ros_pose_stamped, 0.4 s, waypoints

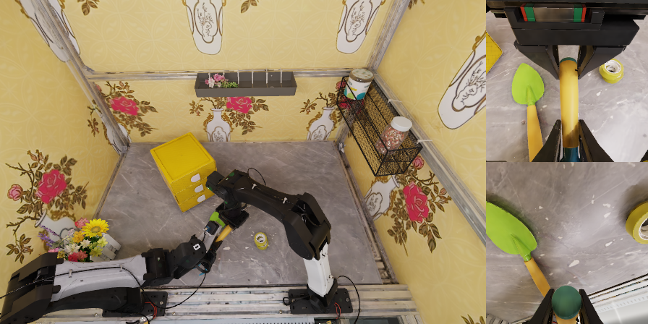R 230 -12 99, -11 10 -99, -64 -77 0, 24. L 171 37 102, 62 -53 -58, -65 -76 0, 18. Camera -131 -62 885, 65 0 -76, -1 -100 -2
right_pose: {position: {x: 0.2302, y: -0.0117, z: 0.0991}, orientation: {x: -0.937, y: 0.341, z: 0.067, w: 0.026}}
right_gripper: {position: 0.0242}
left_pose: {position: {x: 0.1709, y: 0.0366, z: 0.1016}, orientation: {x: 0.835, y: -0.306, z: 0.430, w: 0.158}}
left_gripper: {position: 0.0176}

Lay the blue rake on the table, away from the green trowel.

right_pose: {position: {x: 0.2301, y: -0.0117, z: 0.0991}, orientation: {x: -0.937, y: 0.341, z: 0.067, w: 0.027}}
right_gripper: {position: 0.0499}
left_pose: {position: {x: 0.1709, y: 0.0377, z: 0.1004}, orientation: {x: 0.835, y: -0.307, z: 0.429, w: 0.155}}
left_gripper: {position: 0.0068}
